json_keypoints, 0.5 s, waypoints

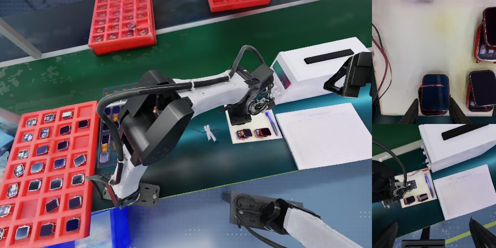R 272 -277 297, 47 -1 -89, -1 -100 1, 92. L 319 -124 13, 6 -23 -97, -97 -26 0, 37. Camera 57 3 547, 37 12 -92, 15 -99 -7
{"right": {"points": [216.0, -275.2, 403.1, 272.6, -220.8, 296.5, 271.2, -332.5, 297.3]}, "left": {"points": [311.1, -96.8, 129.4, 291.1, -131.6, 12.8, 346.3, -116.9, 12.9]}}

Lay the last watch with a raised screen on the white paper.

{"right": {"points": [215.9, -275.2, 403.0, 272.6, -220.7, 296.5, 271.2, -332.5, 297.3]}, "left": {"points": [312.0, -95.3, 127.1, 295.2, -129.9, 11.0, 340.7, -118.4, 10.5]}}
